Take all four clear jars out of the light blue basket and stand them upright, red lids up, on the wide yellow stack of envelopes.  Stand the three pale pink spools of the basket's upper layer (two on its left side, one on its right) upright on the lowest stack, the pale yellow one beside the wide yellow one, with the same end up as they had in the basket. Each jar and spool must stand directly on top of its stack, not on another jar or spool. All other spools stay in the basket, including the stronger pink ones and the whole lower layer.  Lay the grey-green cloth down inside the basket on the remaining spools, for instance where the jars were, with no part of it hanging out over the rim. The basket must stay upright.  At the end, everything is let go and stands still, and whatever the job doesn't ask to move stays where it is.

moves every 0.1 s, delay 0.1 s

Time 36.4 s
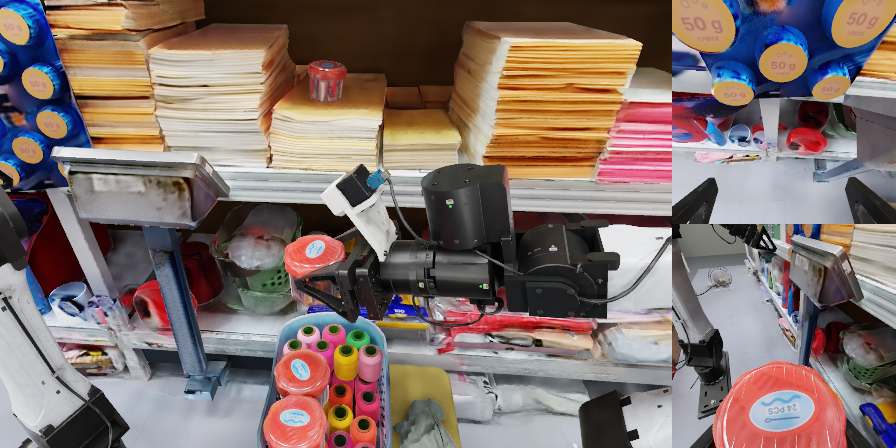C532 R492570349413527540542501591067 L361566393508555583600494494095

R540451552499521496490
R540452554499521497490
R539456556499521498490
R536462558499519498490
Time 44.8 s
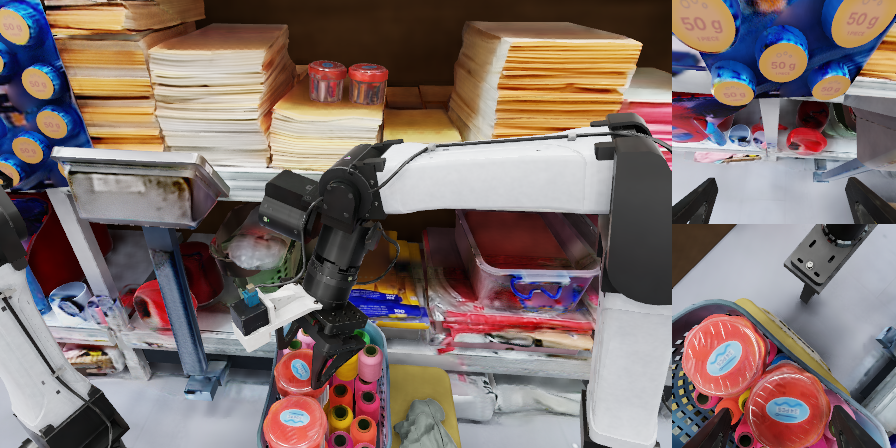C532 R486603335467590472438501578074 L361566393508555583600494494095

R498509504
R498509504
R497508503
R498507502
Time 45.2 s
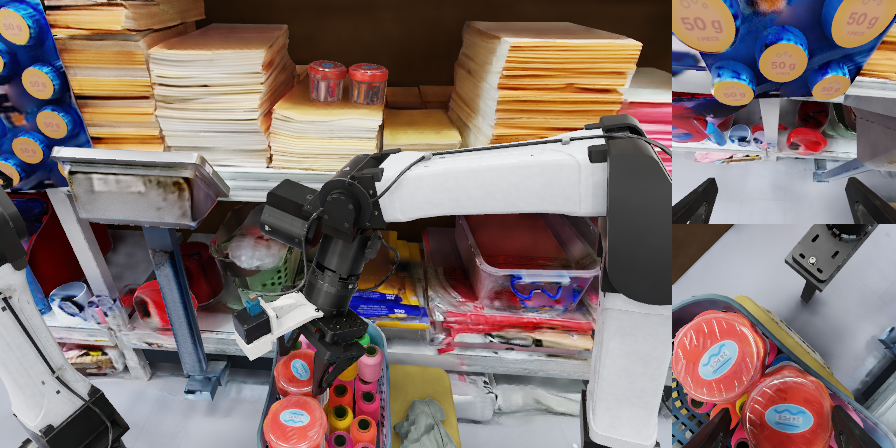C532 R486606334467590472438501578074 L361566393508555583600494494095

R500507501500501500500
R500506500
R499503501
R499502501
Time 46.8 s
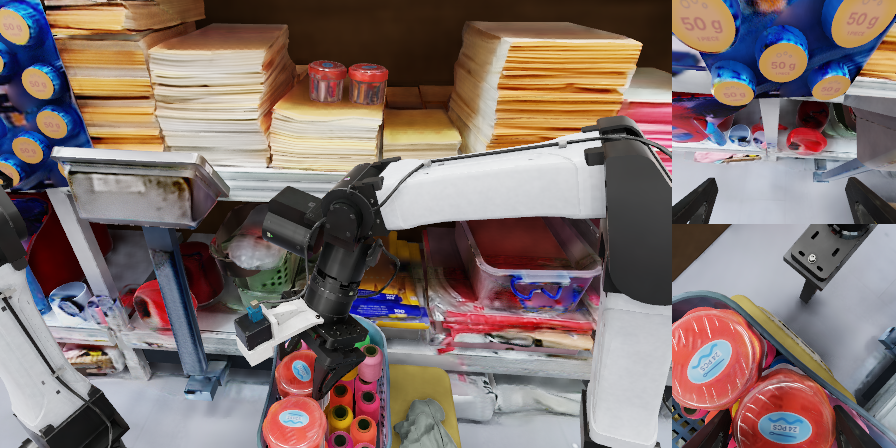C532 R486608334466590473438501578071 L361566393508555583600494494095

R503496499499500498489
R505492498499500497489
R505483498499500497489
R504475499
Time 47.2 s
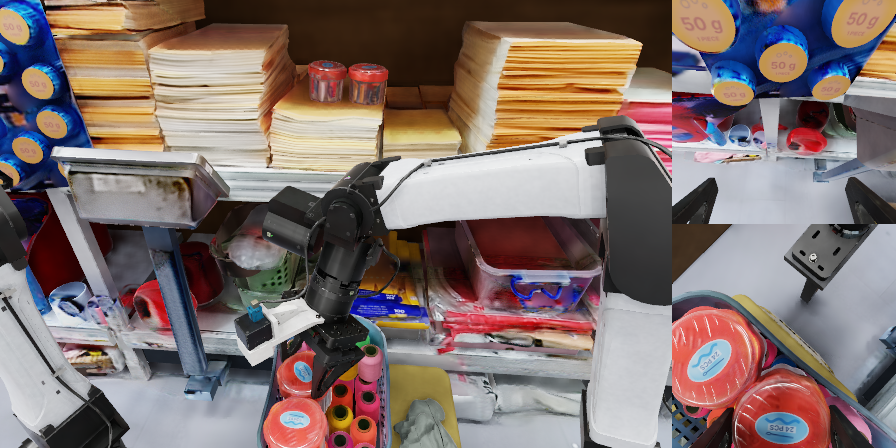C532 R487608334467590472438502579067 L361566393508555583600494494095

R503468500499503498490
R504467499499505497490
R503461501499511497490
R501456503500516497490
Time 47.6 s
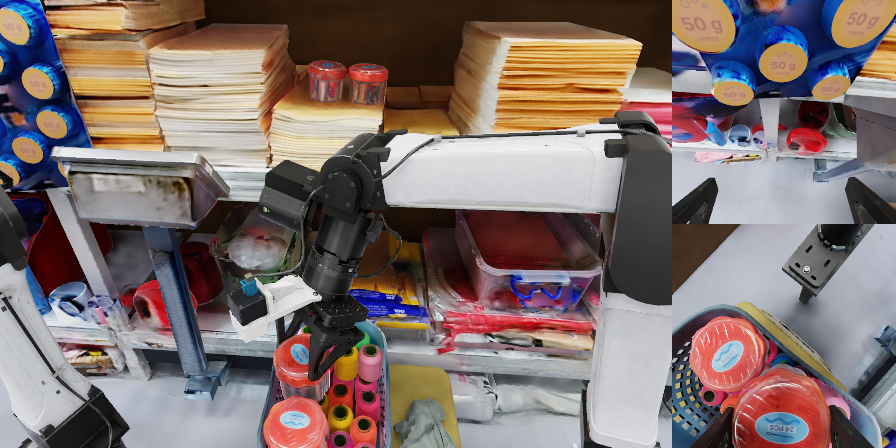C532 R486597335466590473442502581067 L361566393508555583600494494095

R498460502501524499490
R496467499502530500490
R496479486501537500490
R494484478501543501490
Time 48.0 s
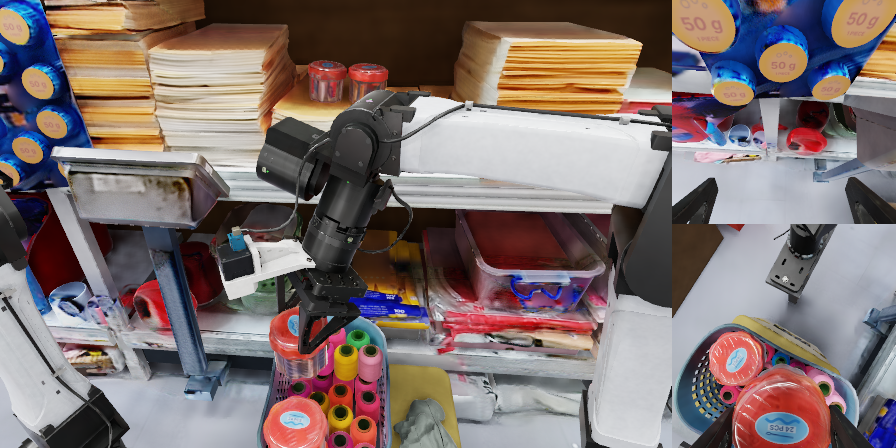C532 R486586333461590483464502593067 L361566393508555583600494494095

R494494471501542502490
R493499470501539503490
R491507481502526504490
R490511491502516504490
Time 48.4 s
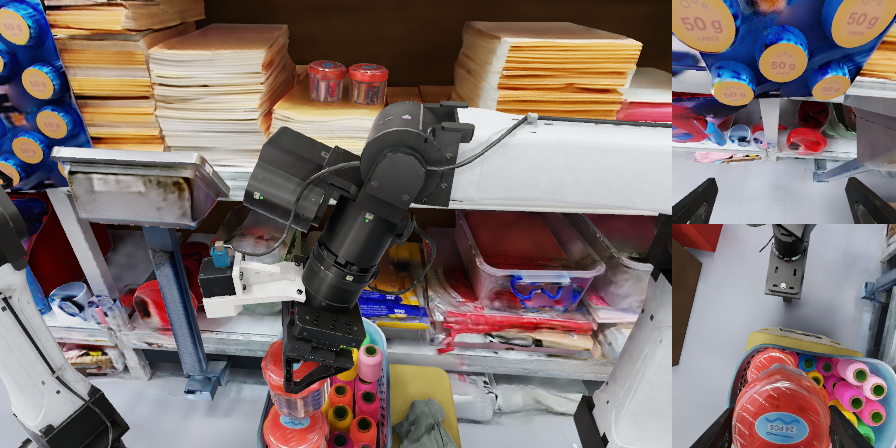C532 R486586319459591495493503600067 L361566393508555583600494494095

R493516501503508503490
R496517505503504502490
R496509505503502503490
R493500504503501504490
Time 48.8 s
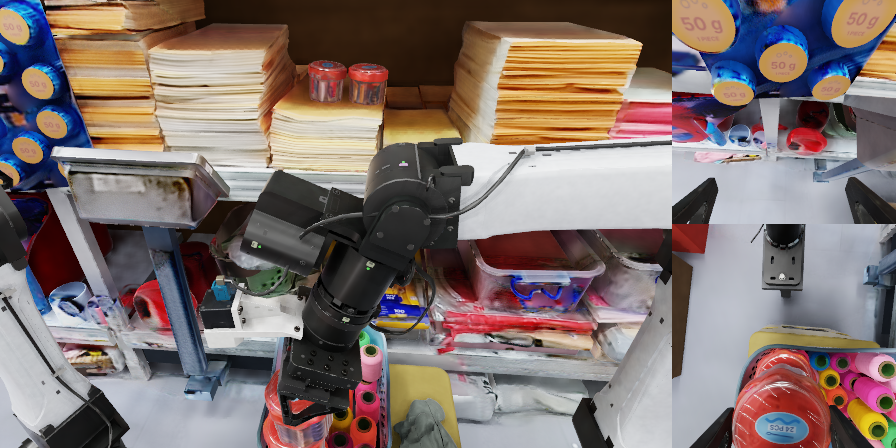C532 R487592318460592497499503600067 L361566393508555583600494494095

R494499504503501502490
R494499504503501502490
R494499504503501502490
R494499504503501502490
R495500503502501502490
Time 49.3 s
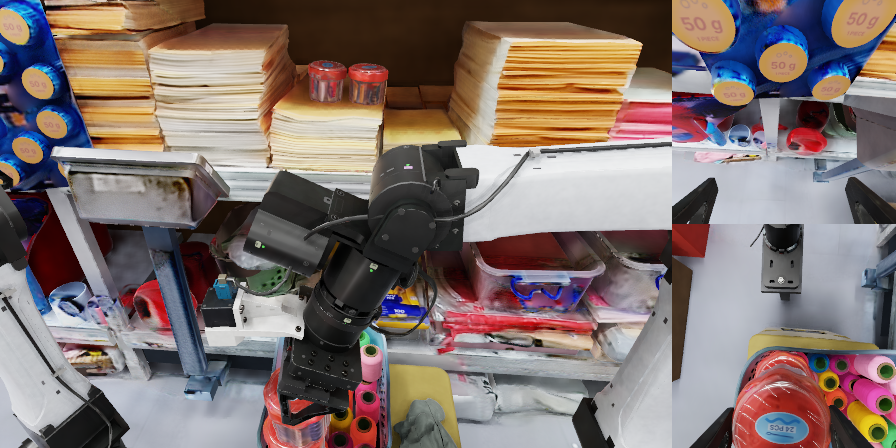C532 R486592319459591498500503600067 L361566393508555583600494494095

R496500502
R498501501
hold
hold
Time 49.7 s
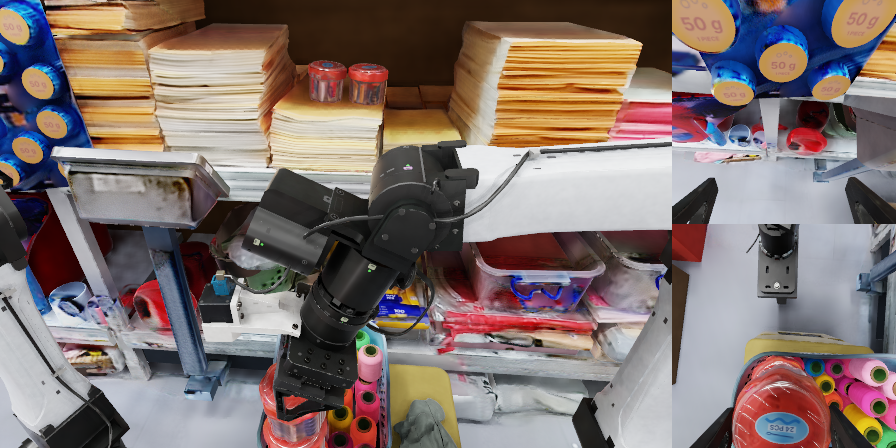C532 R485592319457590499501501600067 L361566393508555583600494494095

hold
hold
hold
R495498499500499502523
R490495500500499505523
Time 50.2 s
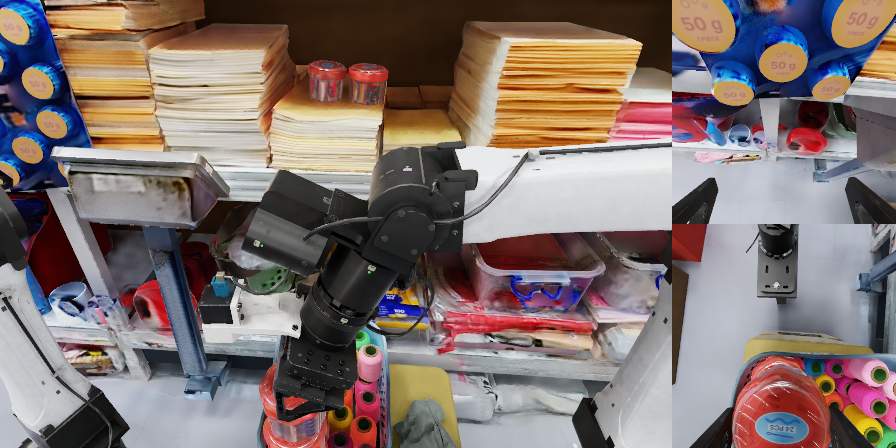C532 R485592319457590499500501600070 L361566393508555583600494494095

R480485500500499517517
R472477500500499528500
R474465500500499544500
R475449500500498558500
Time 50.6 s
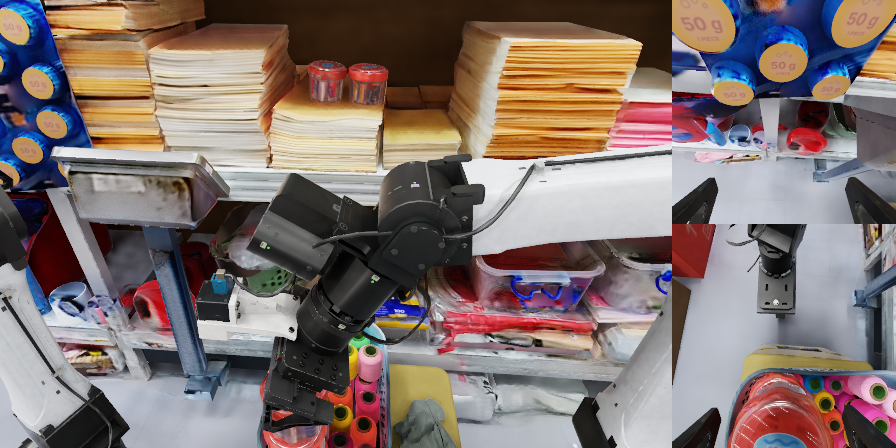C532 R481592320445584500500500600089 L361566393508555583600494494095

R485448501500498564500
R491448501500498566500
R496471503500499553500
R500489502500499541500
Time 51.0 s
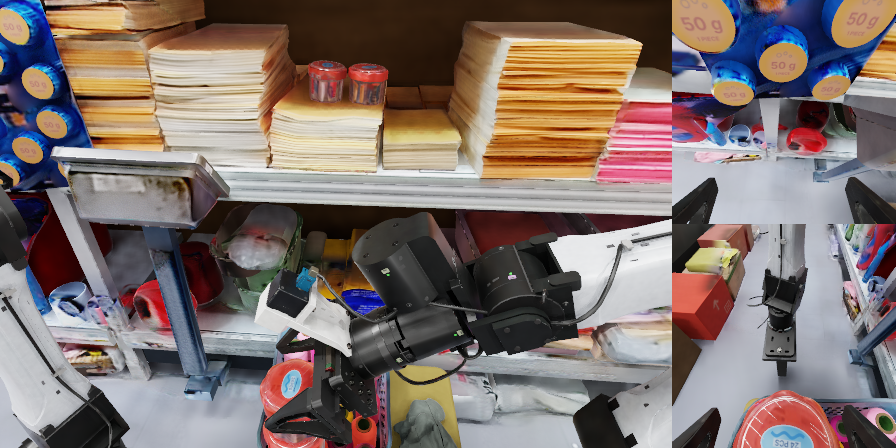C532 R483591319412547500500500600089 L361566393508555583600494494094

R501504502500499523490
R503513502499500509490
R498502502499500505494
R497497502499500504500
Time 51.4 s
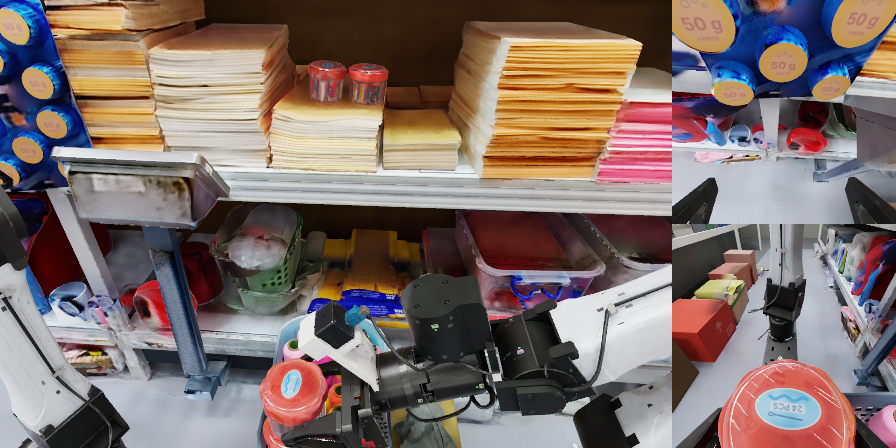C532 R485598319405532500500500600080 L361566393508555583600494494094

R497494502500500504500
R498495502
R498497502
R499499502
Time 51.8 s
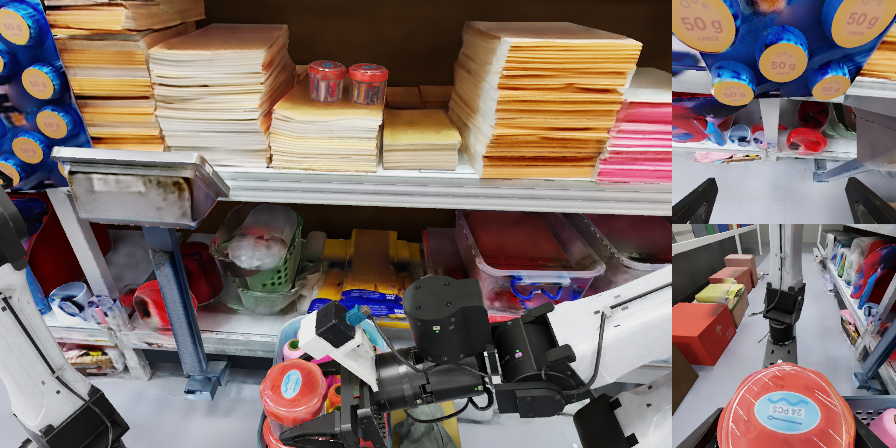C532 R484597319405530500500500600080 L361566393508555583600494494094

R499499502
hold
hold
hold
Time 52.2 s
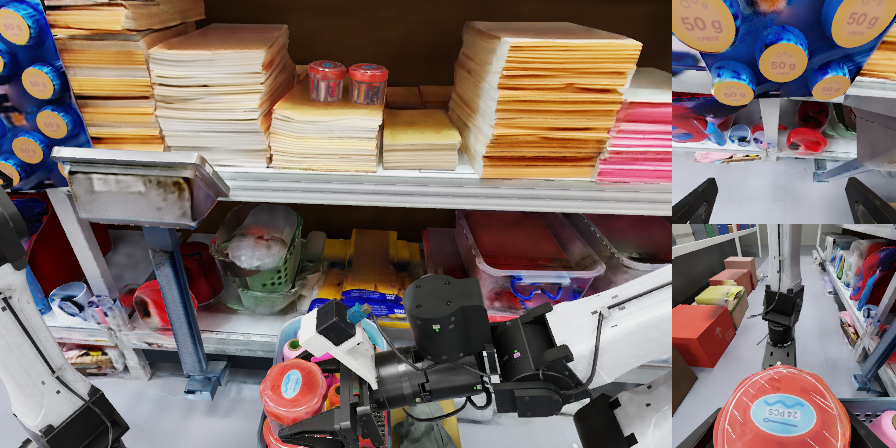C532 R484597319404529500500500600080 L361566393508555583600494494094

hold
hold
R501503500500500498476
R502506500499500497476
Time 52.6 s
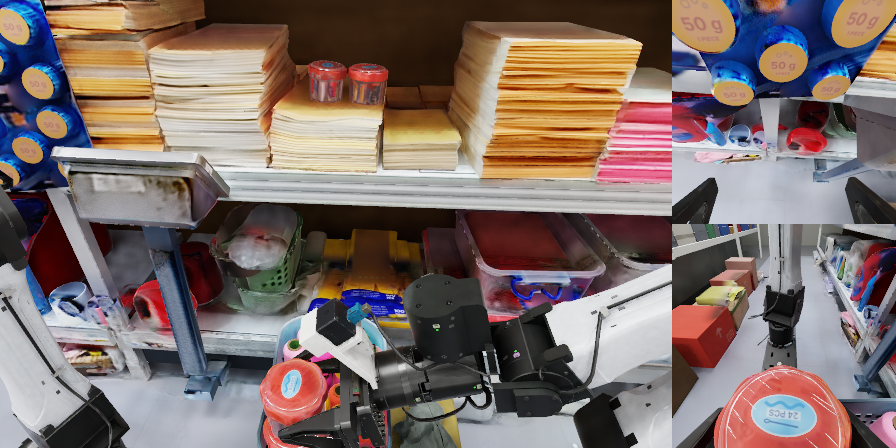C532 R484597319404529499500501600075 L361566393508555583600494494094

R504502502499501494487
R505498504499502492490
R507481513499508491490
R508463523499513492489
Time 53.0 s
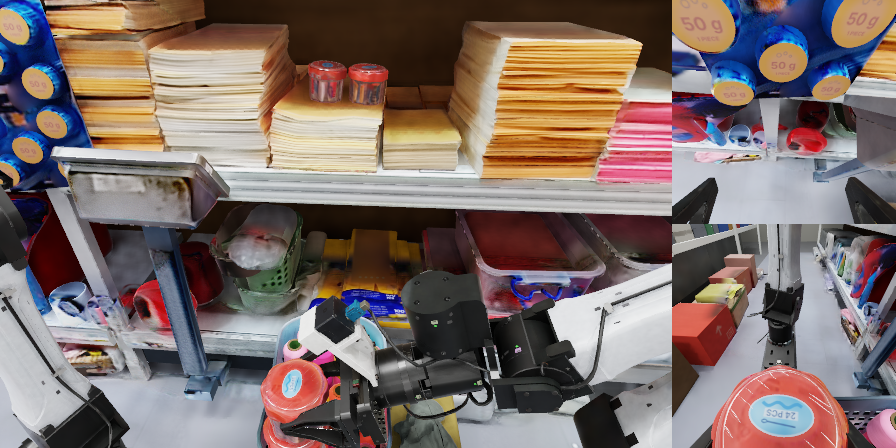C532 R485597320405532500500501600067 L361566393508555583600494494094

R508443537500520496490
R509433548501526499490
R511436556501530499490
R514443560501532498490
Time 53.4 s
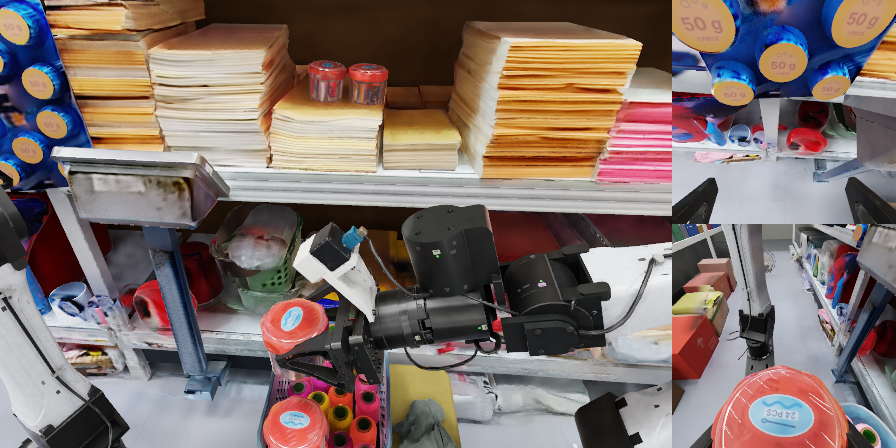C532 R485579330407532516517501598067 L361566393508555583600494494094

R515448563501533498490
R515452565501533498490
R516455566501533497490
R517455567501534498490
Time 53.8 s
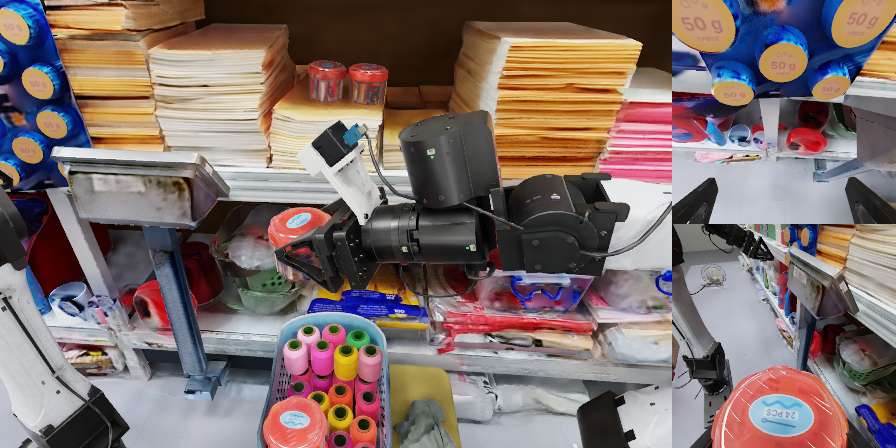C532 R487559352418531547550500587067 L361566393508555583600494494094

R518456568501533499490
R518458568501533499490
R518461569500531499490
R516463569500529499490
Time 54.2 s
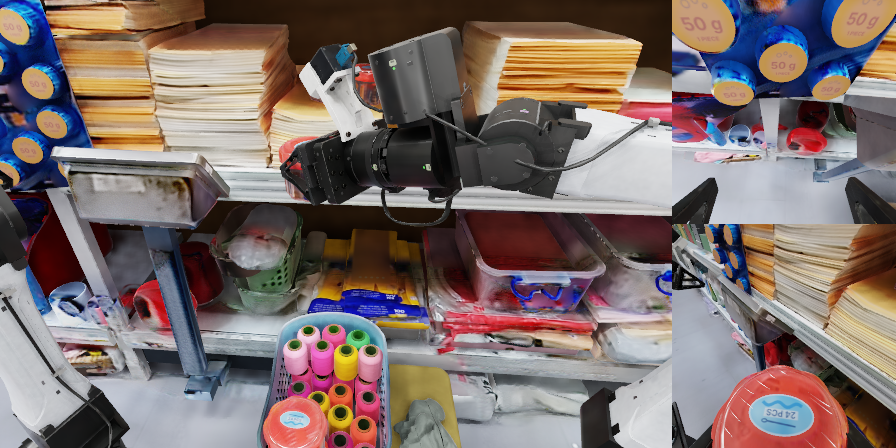C532 R489547371434531568572500570067 L361566393508555583600494494094

R514467569500525499490
R511471570501521499490
R506480570501514499490
R503486571501509499490
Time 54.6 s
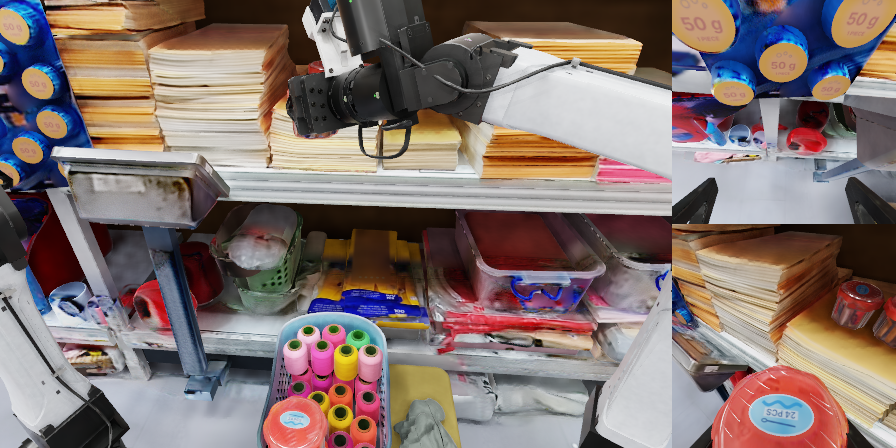C532 R490537395452530582587500550067 L361566393508555583600494494094

R500493572501504500490
R497496573
R497502559502499500490
R498505545503499500490
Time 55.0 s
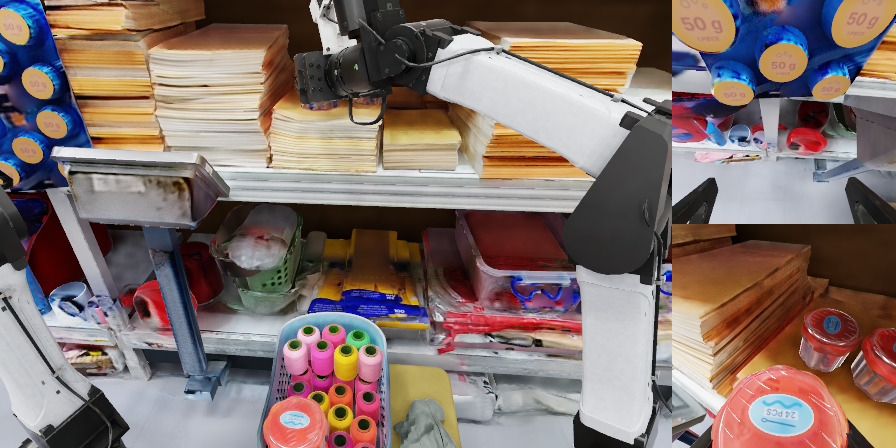C532 R491537422460530587591502542067 L361566393508555583600494494094

R498508522502499499490
R498502509503499500490
R497496501
R497497500
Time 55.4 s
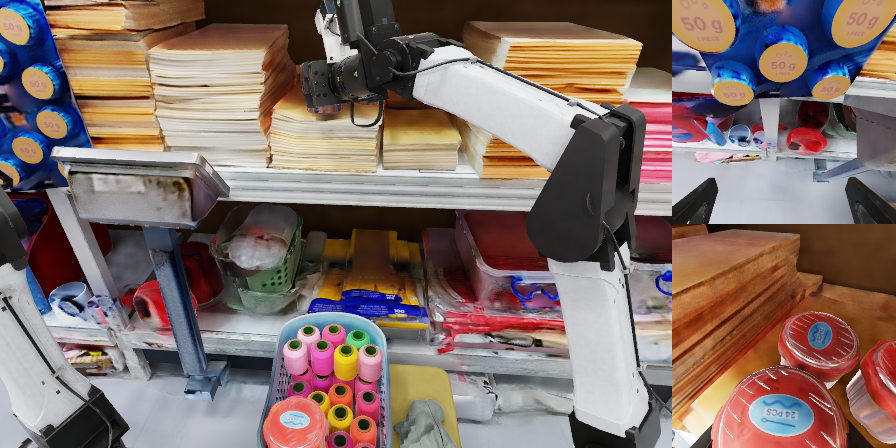C532 R493541432461531587591501541067 L361566393508555583600494494094

R498497499
R498497499
R498497498
R497497498
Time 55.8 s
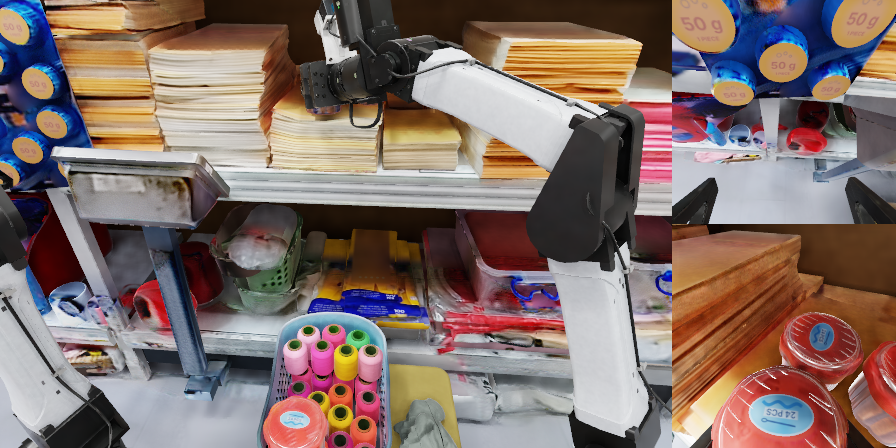C532 R492542432461530587591501541067 L361566393508555583600494494094

R499497498
R500497499
R500497499
R500497499
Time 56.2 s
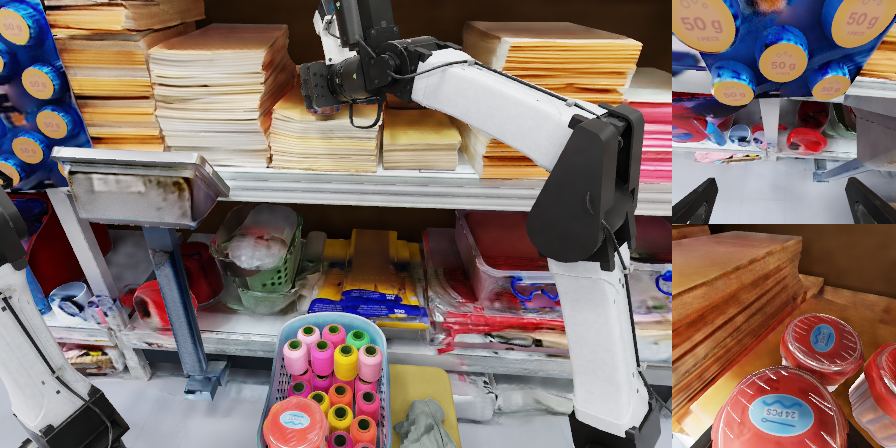C532 R492541432461530587591500541067 L361566393508555583600494494094

R500497499
R500497499
R500497499
R500497499
R500497499
R500497499
R500497499500500501517
R500496499500501501517
R505495490500501501513
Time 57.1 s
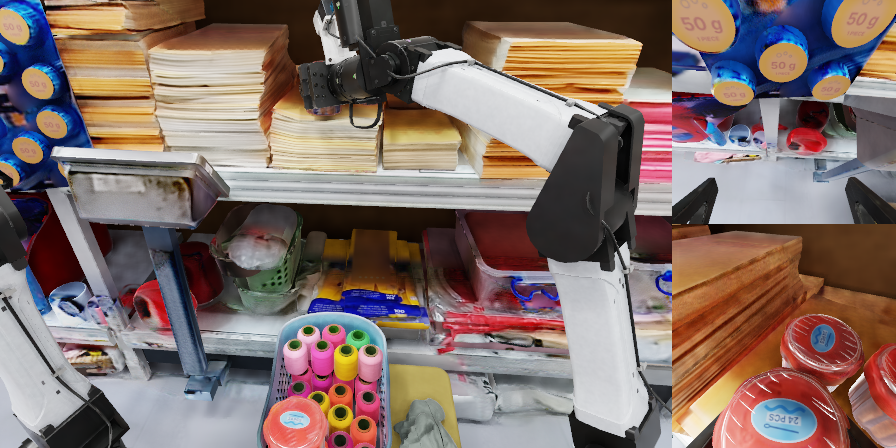C532 R492541432461530587591500541076 L361566393508555583600494494094

R509495481
R516499459497498496500
R522496441496496494500
R517499430494490489500
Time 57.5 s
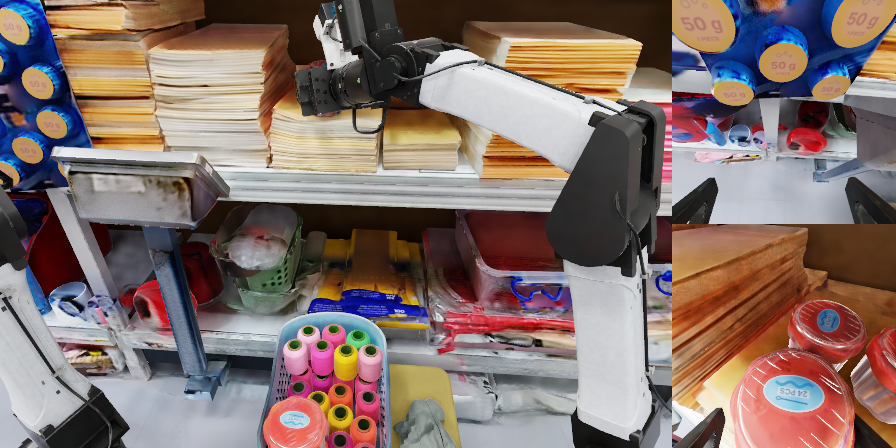C532 R493542425459533585590499544083 L361566393508555583600494494094

R511508427492485484500
R498530433488479477500
R487554438485475470500
R480571441482471466500
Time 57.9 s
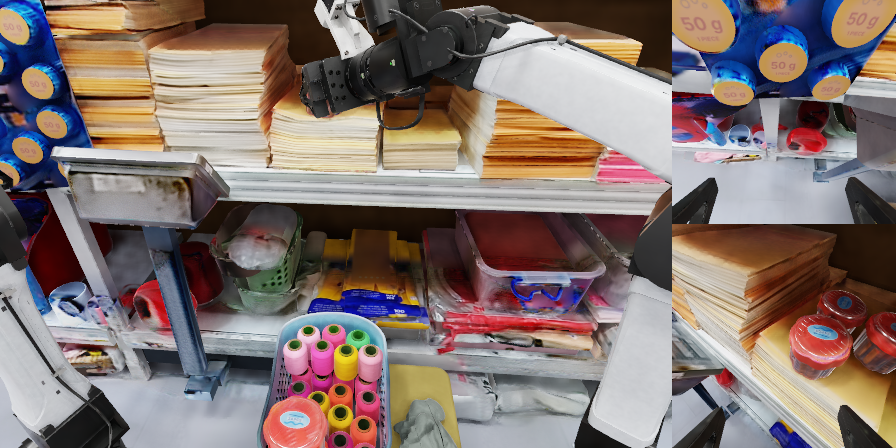C532 R494539401449542575579490560083 L361566393508555583600494494094

R479575441482469465500
R481574442482468466460
R482573442483468467460
R487571440482467469471
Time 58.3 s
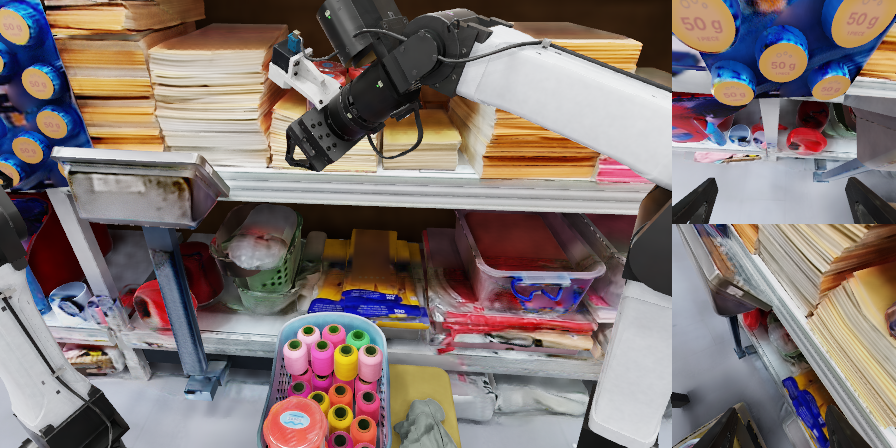C532 R486554385445564554556480581055 L361566393508555583600494494094

R491569438482467470492
R495566437482467472500
R497564436482467473500
R499564439483469476500
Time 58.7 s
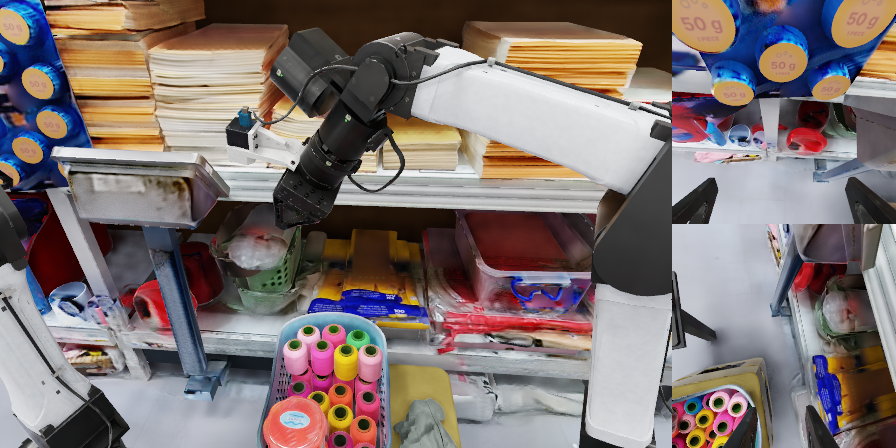C532 R480572368451583526521483596037 L361566393508555583600494494094

R500564443484471479500
R504565456487478484500
R507568467489485486500
R511560479491492488500
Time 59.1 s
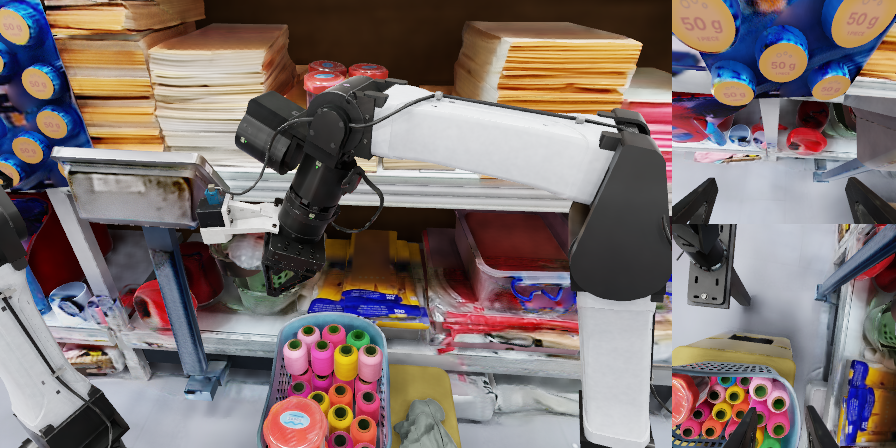C532 R478588352461592504492493599037 L361566393508555583600494494094

R512547487493496491500
R509530492495498494500
R508520493496499495500
R507512494496499496500
